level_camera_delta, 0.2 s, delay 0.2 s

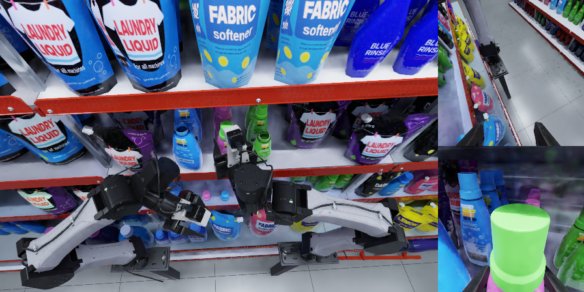R 3 508 348, -30 6 95, 95 -2 31, 50. L -56 626 165, 77 58 -27, -38 8 -92, 53. Camera 969, -2 84 54, 100 3 0

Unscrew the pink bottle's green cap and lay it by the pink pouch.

R525500436499497500458 L500500500500500500501
